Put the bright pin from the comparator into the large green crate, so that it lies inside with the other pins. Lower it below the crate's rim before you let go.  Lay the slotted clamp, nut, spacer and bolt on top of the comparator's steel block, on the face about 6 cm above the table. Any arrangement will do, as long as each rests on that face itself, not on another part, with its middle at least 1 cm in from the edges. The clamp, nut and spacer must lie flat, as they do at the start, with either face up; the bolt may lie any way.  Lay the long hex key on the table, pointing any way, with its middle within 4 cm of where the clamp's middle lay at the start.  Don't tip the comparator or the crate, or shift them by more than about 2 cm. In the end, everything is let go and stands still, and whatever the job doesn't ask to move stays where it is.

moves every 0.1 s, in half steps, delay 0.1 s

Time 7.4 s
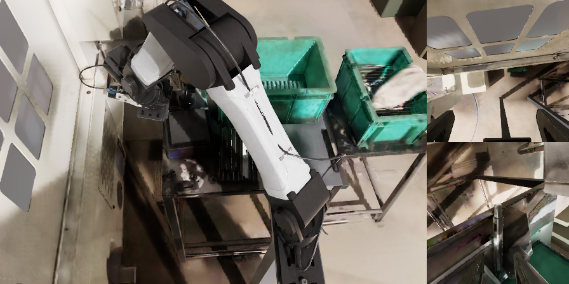C557 R466672393505588548517452586034 L466576191451587502503499600092

R492510504
R492512502
R492512502
R492512502
R492512502
R492512502
R494508502
R496504500
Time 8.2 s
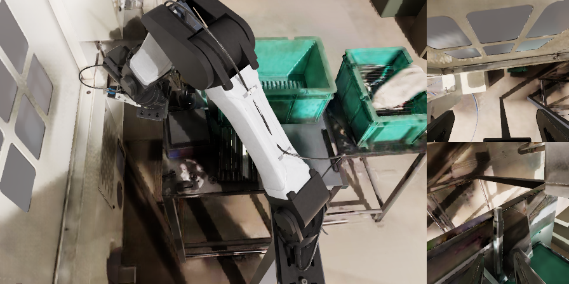C557 R466673393506588547517453586034 L466576191451587502503499600092

R496500500
R496500500
R496502500
R496500500
R496500500
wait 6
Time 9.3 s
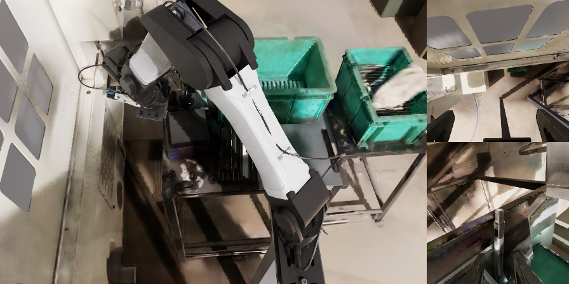C557 R465673393505588547516453587034 L466576191451587502503499600092

hold
R500510508
R498518514500502500500
R500516512
R500516512
R496512512
